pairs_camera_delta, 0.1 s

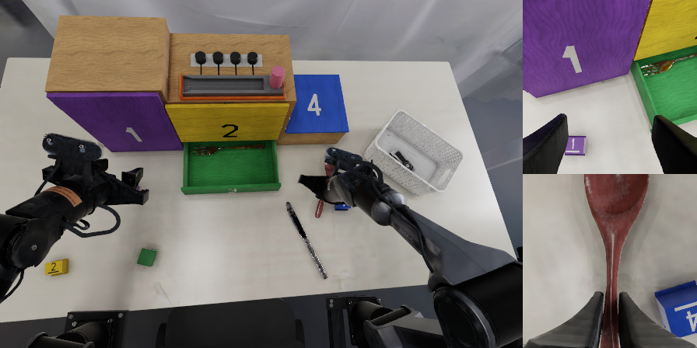R 166 48 706, -2 14 99, 94 33 -2, 10. L -263 -9 502, 8 -37 93, 97 24 2, 60. Camera 707, 9 -30 -95

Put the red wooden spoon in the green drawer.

R: position x=-1 y=-3 z=-5 rotation rx=+0.2 ry=-0.5 rz=-0.2 grip=-10 | L: position x=+0 y=+0 z=+0 rotation rx=+0.0 ry=+0.0 rz=-0.1 grip=+1
